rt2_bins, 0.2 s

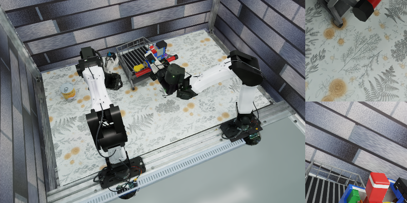R 346 23 269, 100 5 7, 2 -90 43, 0. L 302 210 219, 29 -48 -83, -66 -73 19, 45. Camera -344 303 955, 55 -22 -81, -38 -92 0

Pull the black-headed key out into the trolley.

0 128 128 128 128 128 128 255 138 121 128 116 116 106 132
